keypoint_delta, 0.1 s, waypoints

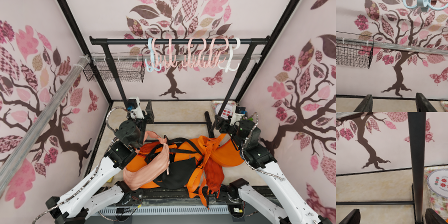R 286 565 423, -15 26 95, 97 21 9, 71. L -110 450 416, 8 -12 99, 98 -16 -10, 52. Camera 906, 0 78 63, 100 0 0

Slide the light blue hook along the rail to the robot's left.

R516472503522471511512449506 L518437508476463494503455489
